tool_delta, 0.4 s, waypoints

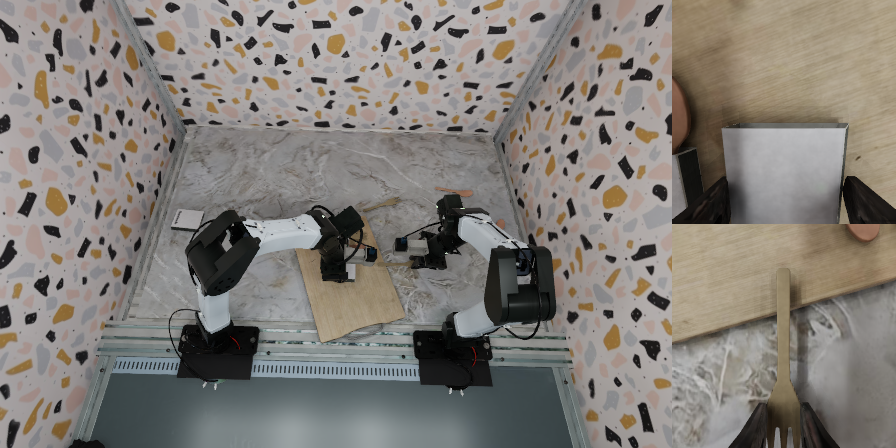R 239 917 405, -42 91 -3, -2 2 100, 25. L 29 925 389, 25 97 -2, -3 -1 -100, 71. Camera 960, 1 87 50, 100 -2 0

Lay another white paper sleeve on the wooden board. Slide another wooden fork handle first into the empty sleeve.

R500501499499500500486 L501499497500500499514
